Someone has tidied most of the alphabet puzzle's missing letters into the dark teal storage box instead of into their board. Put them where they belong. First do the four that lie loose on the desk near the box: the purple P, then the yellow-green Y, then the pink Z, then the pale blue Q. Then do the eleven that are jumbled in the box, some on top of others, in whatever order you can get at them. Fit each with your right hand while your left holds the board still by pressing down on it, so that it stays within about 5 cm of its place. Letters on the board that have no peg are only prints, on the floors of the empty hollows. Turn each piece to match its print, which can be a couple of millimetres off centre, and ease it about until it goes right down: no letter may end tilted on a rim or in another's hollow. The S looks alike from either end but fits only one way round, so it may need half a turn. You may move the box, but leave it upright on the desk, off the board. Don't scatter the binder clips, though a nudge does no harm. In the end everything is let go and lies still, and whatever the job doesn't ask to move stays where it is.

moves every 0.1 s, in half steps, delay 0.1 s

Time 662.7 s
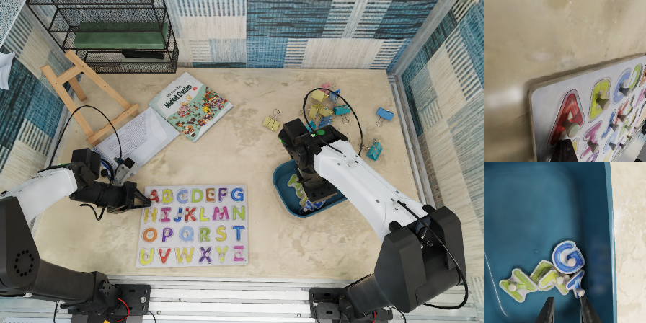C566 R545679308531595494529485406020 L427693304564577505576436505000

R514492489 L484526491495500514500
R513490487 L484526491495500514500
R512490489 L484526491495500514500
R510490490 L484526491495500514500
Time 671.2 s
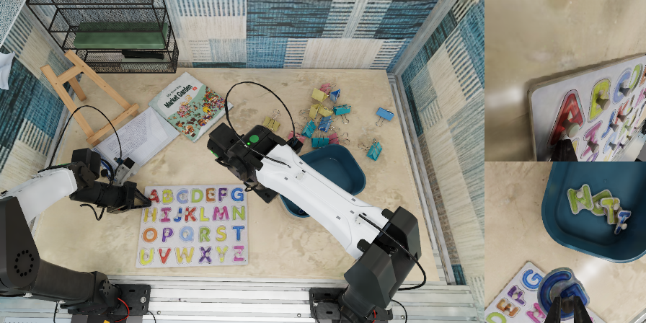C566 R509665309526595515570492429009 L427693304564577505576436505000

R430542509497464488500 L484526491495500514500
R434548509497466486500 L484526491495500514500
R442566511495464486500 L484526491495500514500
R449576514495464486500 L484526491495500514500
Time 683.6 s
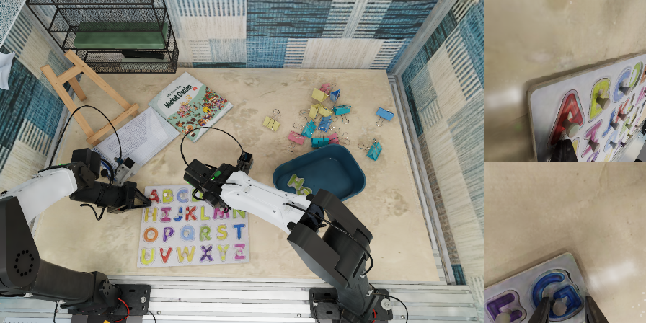C566 R492696312523593528593488464028 L427693304564576505576435505000

R486426505502488506500 L483526489495502514500
R488418503502478506500 L483526489495502514500
R490414502502464508500 L483526489495502514500
R490412504502452508500 L483526489495502514500
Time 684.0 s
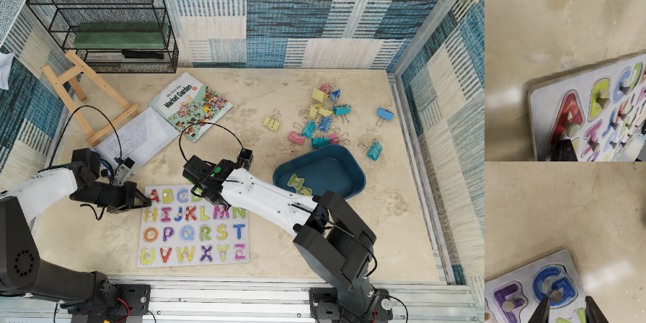C566 R492691312522593528594487468028 L427693304564576505576435505000

R494420504500444508500 L483526489495502514500
R500430502498438506500 L483526489495502514500
R504442502496436506500 L485526489495502514500
R502444504498434508500 L485526489495502514500
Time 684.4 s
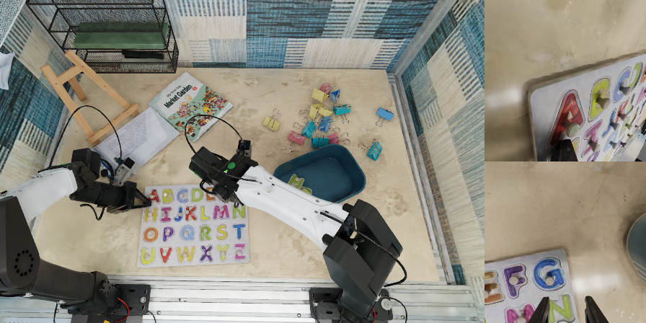C566 R495681313515594532599488489028 L427693304564576505576435505000

R502446506498432508500 L483526489495500514500
R502446506498432510500 L484526491495500514500
R504450508500430510500 L483526489495500514500
R506454508501430512500 L483526489495500514500
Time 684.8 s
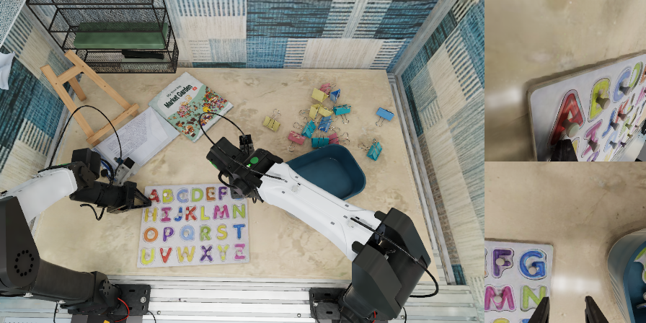C566 R500677314507595531598487516028 L427693304564576505576435505000

R506456508501430512500 L483526489495500514500
R504458510503430512500 L483526489495500514500
R504460510503428512500 L483526489495502514500
R506464508503428512500 L483526489495500514500
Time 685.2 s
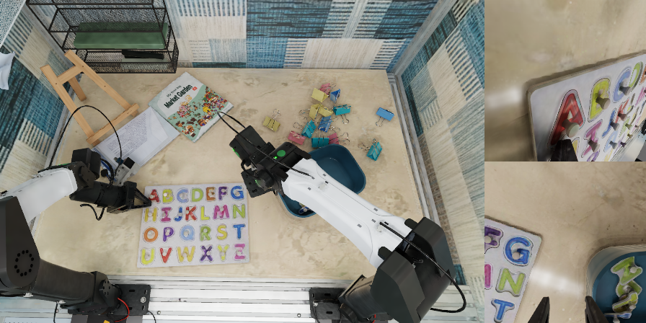C566 R506675315499596528590489542028 L427693304564576505576435505000

R508466508503428512500 L483526489495502514500
R508468508503426512500 L483526489495502514500
R508468506503426514500 L483526489495502514500
R508470504503426512500 L483526489495502514500
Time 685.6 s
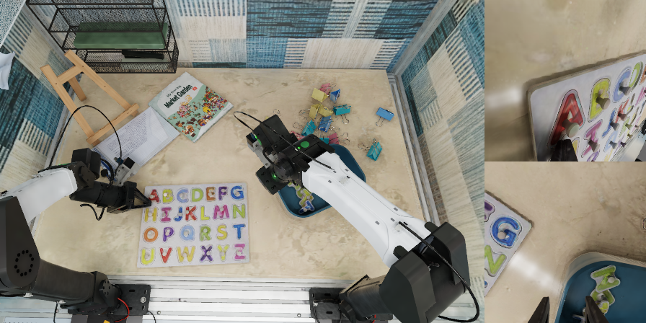C566 R512674318491597524576491565028 L427693304564576505576435505000

R510470502503426512500 L483526489495502514500
R510470500503426512500 L483526489495502514500
R510470502505426512500 L483526489495502514500
R508470504505426514500 L485526489495502514500
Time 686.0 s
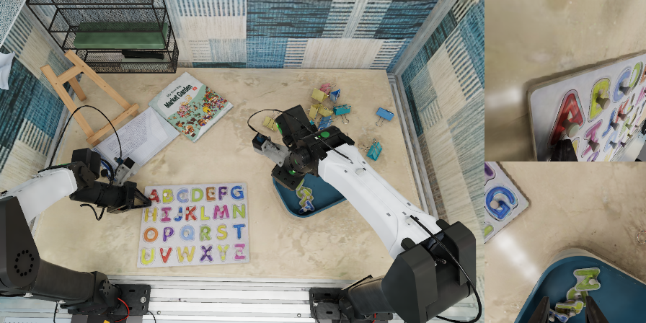C566 R519674318484597518555493583028 L427693304564576505576435505000

R506470508505426514500 L483526489495502514500
R507472512505426514500 L483526489495500514500
R508480510503426512500 L483526489495500514500
R508486506500426510500 L483526489495502514500
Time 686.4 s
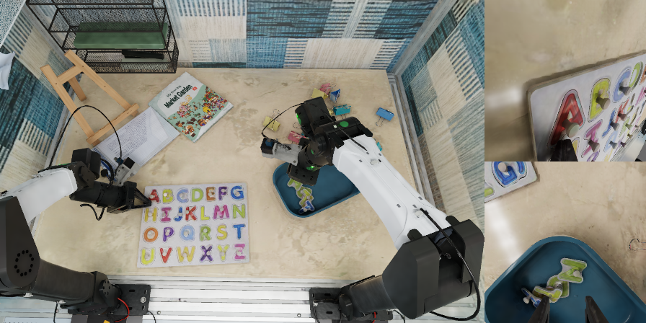C566 R525673320479597513529494596028 L427693304564576505576435505000

R508490506500428510500 L483526489495502514500
R508490506501428512500 L483526489495500514500
R506494504501432512500 L483526489495502514500
R502496502501436512500 L483526489495502514500
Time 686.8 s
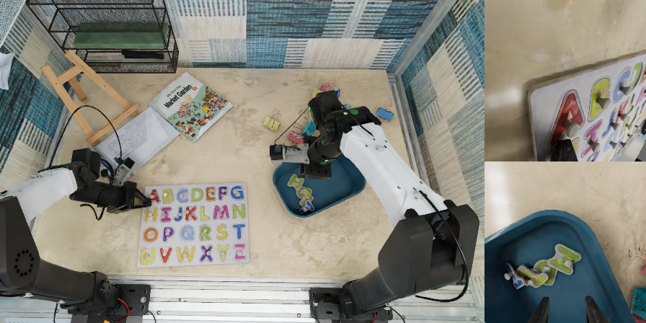C566 R531675321478597504500496600028 L427693304564576505576435505000

R496494500501444512500 L485526489495502514500
R488494501501454514500 L483526489495502514500
R484494501501462514500 L483526489495500514500
R480496503501466514500 L483526489495500514500
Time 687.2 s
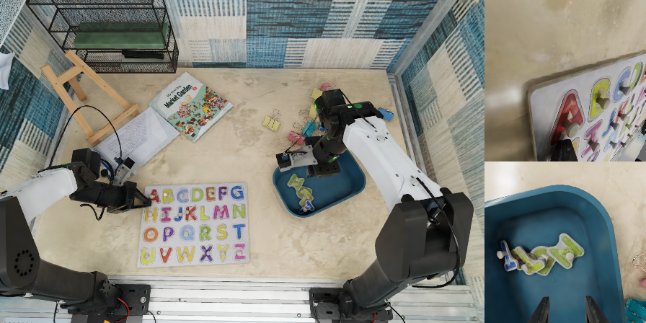C566 R535678320478597498478497598028 L427693304564576505576435505000

R480498503501470512500 L483526489495502514500
R480498505501472512500 L483526489495502514500
R480494503501476512500 L483526489495500514500
R480490505503482512500 L483526489495502514500
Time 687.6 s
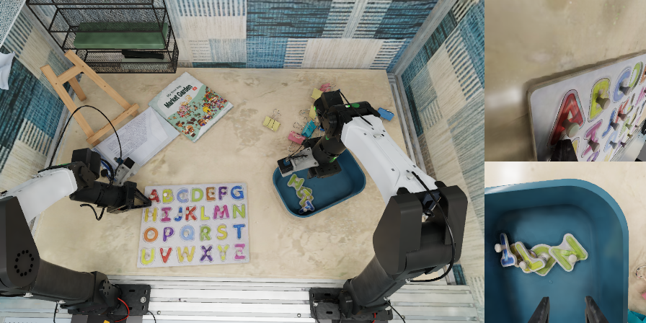C566 R535680320478597494467498594028 L427693304564576505576435505000

R478484505503488512500 L483526489495502514500
R478482505503492512500 L483526489495502514500
R478484505501492512500 L483526489495502514500
R478484505501494512500 L485526489495502514500
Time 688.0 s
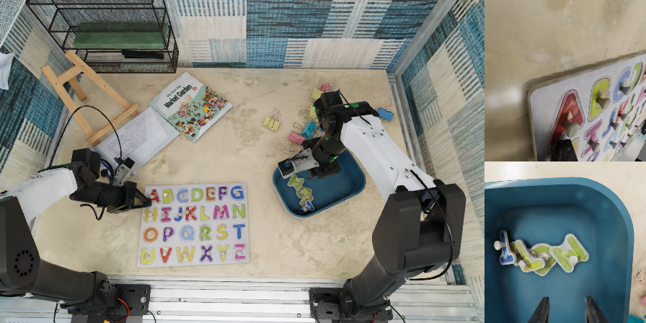C566 R535681320477597494463497593028 L427693304564576505576435505000

R480484503500494510500 L485526489495502514500
R486490499498496506500 L483526489495500514500
R492496494 L483526489495500514500
R496500496 L483526489495500514500
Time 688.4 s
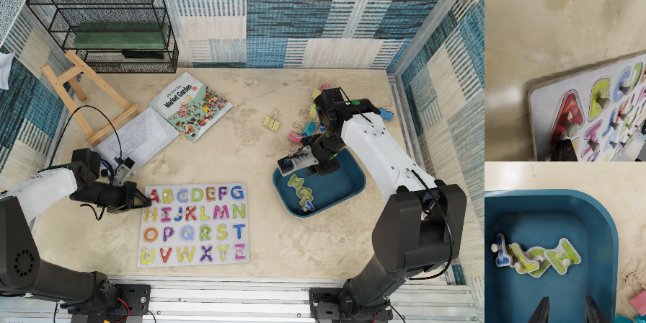C566 R533679321473596494461495592028 L427693304564576505576435505000

L483526489495500514500
L483526489495500514500
L483526489495500514500
L483526489495502514500
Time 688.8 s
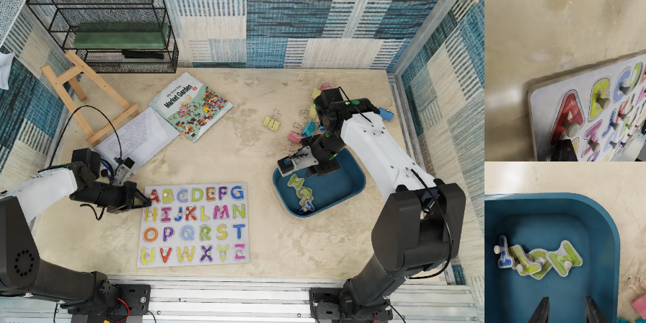C566 R533679320473596493461496592028 L427693304564576505576435505000

L483526489495500514500
R496526500506498504500 L483526489495502514500
R494548500512494505500 L483526489495502514500
R492564498514492507500 L485526489495502514500
R490554508518490509500 L483526489495502514500
R487536521525492511500 L483526489495500514500
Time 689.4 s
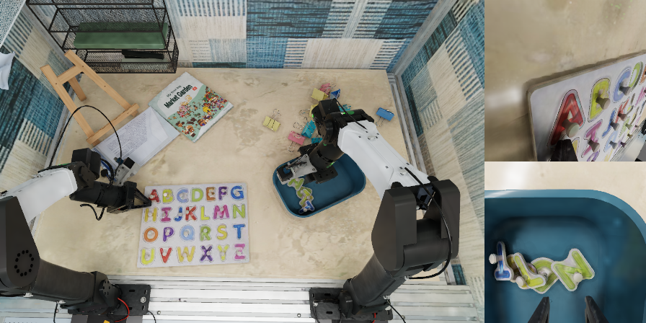C566 R533687318472596492459496591028 L427693304564576505576435505000

R489518523522494509500 L483526489495500514500
R491514518516496507500 L483526489495502514500
R493510516514498505500 L483526489495502514500
R494514510510498504500 L483526489495500514500
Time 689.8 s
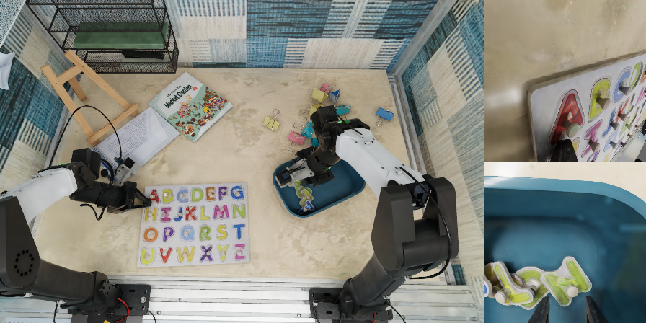C566 R532691319469595496457489590028 L427693304564576505576435505000

R494518504508498502500 L483526489495502514500
R496514504506500502500 L483526489495502514500
R496518502 L485526489495502514500
R496520500 L483526489495502514500
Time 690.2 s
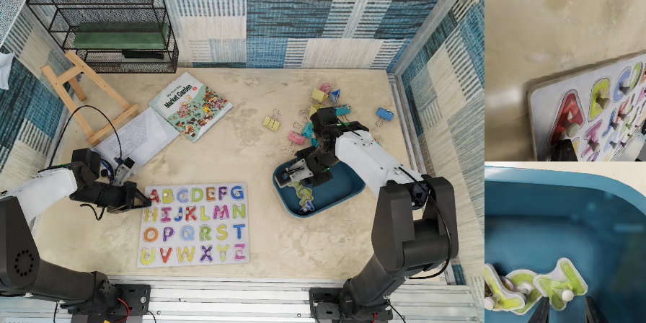C566 R531693320468595499457487589028 L427693304564576505576435505000

R496520498 L483526489495500514500
R496516498 L483526489495500514500
R496514498 L483526489495502514500
R496512498 L483526489495502514500
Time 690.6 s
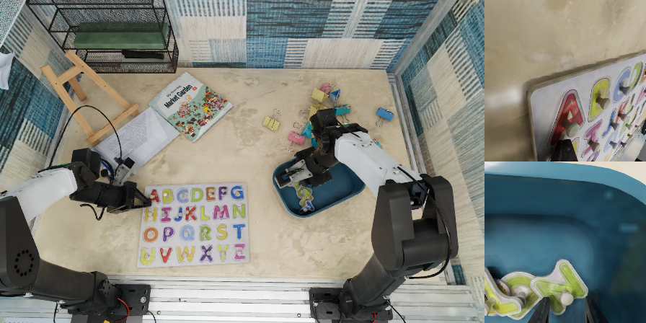C566 R531694321468595500457486589028 L427693304564576505576435505000

R496512496 L483526489495500514500
R496508496 L483526489495500514500
R498504500 L483526489495502514500
L485526489495502514500
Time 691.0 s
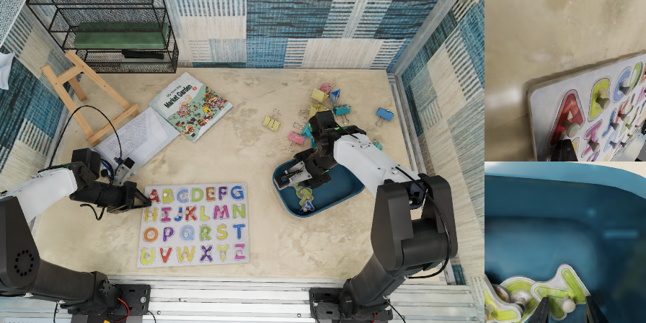C566 R531696320468595500456486589028 L427693304564576505576435505000

L485526489495502514500
L483526489495500514500
L483526489495500514500
L483526489495500514500
L483526489495500514500
L483526489495500514500
R500500498500500500494 L483526489495500514500
R500500498500500500494 L483526489495502514500
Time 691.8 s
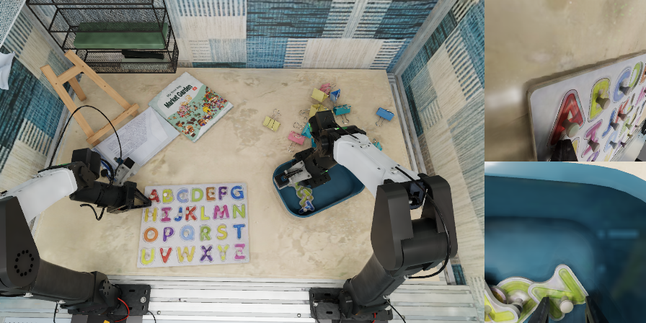C566 R531696320468595500457485589027 L427693304564576505576435505000

R500500498500500500488 L483526489495500514500
R500500500500500500488 L483526489495500514500
R500500500500500500490 L483526489495502514500
R500500500500500500493 L483526489495502514500
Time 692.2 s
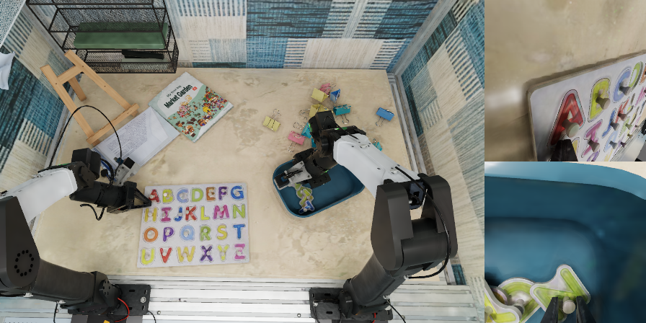C566 R531696320468595500457485589012 L427693304564576505576435505000

R500498500500500500494 L485526489495502514500
R500498500500500500495 L485526489495502514500
R500498500500500500495 L483526489495500514500
R500498500500500500495 L483526489495500514500
R502490500500500500504 L483526489495500514500
R502480500 L483526489495500514500
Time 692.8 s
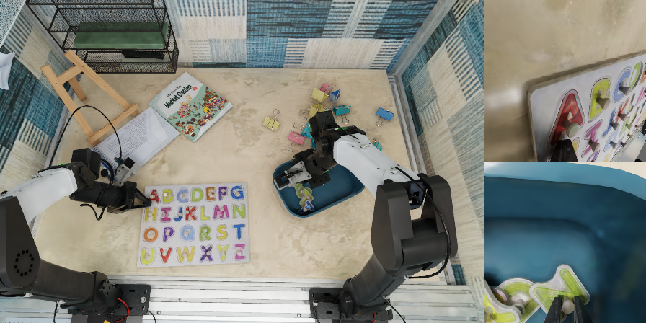C566 R531696320468595500457485589010 L427693304564576505576435505000

R506450502 L483526489495500514500
R508422502 L483526489495500514500
R508396506 L483526489495502514500
R510384502 L483526489495500514500
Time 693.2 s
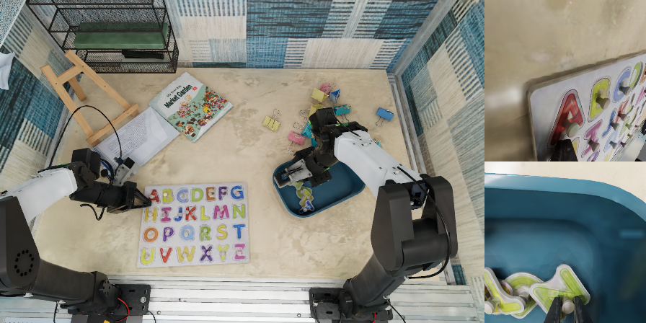C566 R531692320468595498457487589010 L427693304564576505576435505000

R512410493 L483526489495500514500
R512444489 L483526489495502514500
R509472486 L485526489495502514500
R506480492 L485526489495502514500
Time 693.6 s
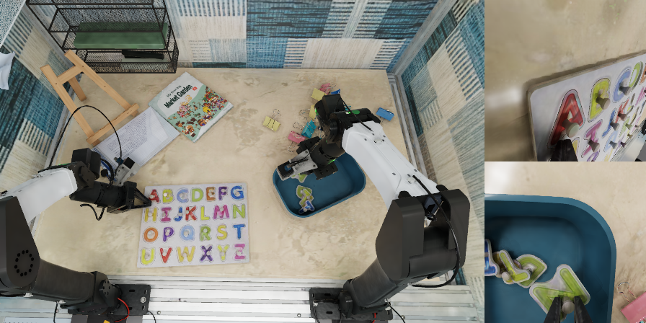C566 R531681321468595499457486589010 L427693304564576505576435505000

R506480498 L483526489495500514500
R504480500 L483526489495500514500
R504480504506498500500 L483526489495500514500
R502482506506498500500 L483526489495500514500
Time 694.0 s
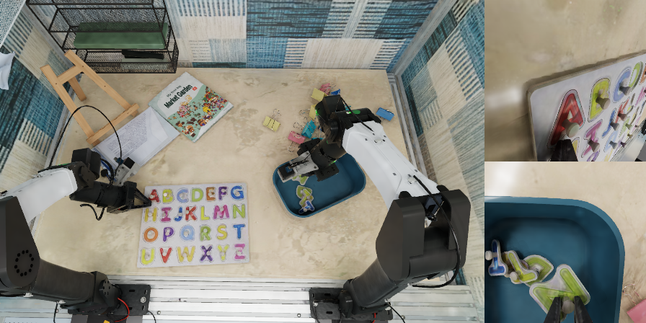C566 R532681320468595498457488589010 L427693304564576505576435505000

R502486504 L483526489495500514500
R502496502 L483526489495500514500
L483526489495500514500
L483526489495500514500
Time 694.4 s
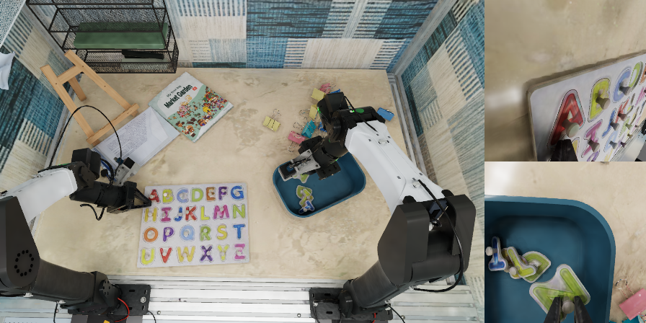C566 R532678320468595500456485589010 L427693304564576505576435505000

L483526489495502514500
L485526489495502514500
R500488500500514500500 L485526489495502514500
R498474498502528500500 L483526489495500514500
R492466494502542498500 L483526489495500514500
R483464489502550498500 L483526489495500514500
R477478483498556496500 L483526489495500514500
